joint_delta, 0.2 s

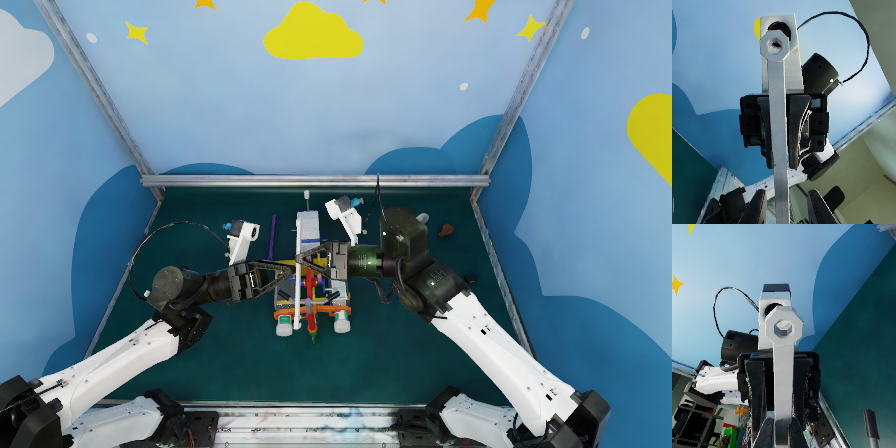R joints 36 67 68 -13 -47 46, 219 -7 375, 13 98 -15, 55 -20 -81, 8. L joints -32 66 36 56 51 -76, 202 23 361, 7 -96 26, -57 17 80, 25. Camera -99 -61 871, 63 -1 -78, -1 -100 0

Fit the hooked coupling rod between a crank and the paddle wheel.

R500493499502503501492 L511489488510520487499
